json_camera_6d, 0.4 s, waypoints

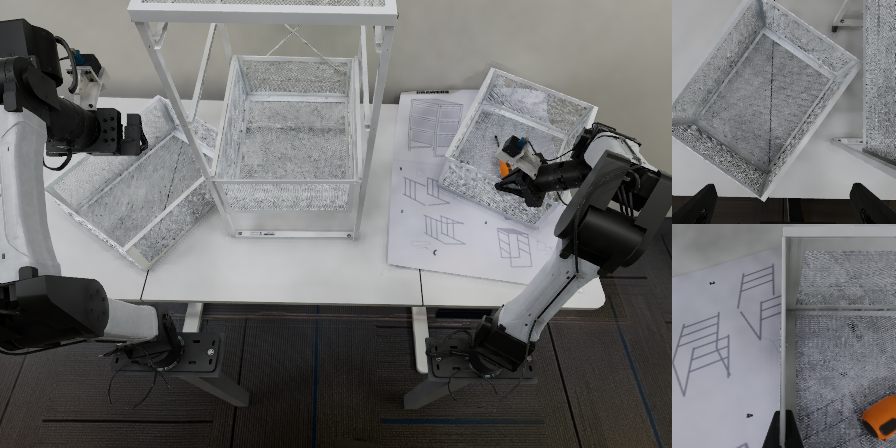R 369 -86 899, -59 7 81, 49 -76 43, 3. L -372 -134 674, -1 4 100, 100 -1 2, 95. Camera 828, 2 -50 -87
{"right": {"position": [0.369, -0.086, 0.899], "rotation": [-0.642, -0.646, -0.413, 0.491, -0.760, 0.426], "gripper": 0.003}, "left": {"position": [-0.372, -0.134, 0.674], "rotation": [-0.007, -0.999, 0.042, 1.000, -0.007, 0.015], "gripper": 0.095}}

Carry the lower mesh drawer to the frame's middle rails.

{"right": {"position": [0.371, -0.109, 0.875], "rotation": [-0.669, -0.574, -0.472, 0.468, -0.819, 0.333], "gripper": 0.000}, "left": {"position": [-0.372, -0.134, 0.674], "rotation": [-0.007, -0.999, 0.041, 1.000, -0.007, 0.015], "gripper": 0.095}}
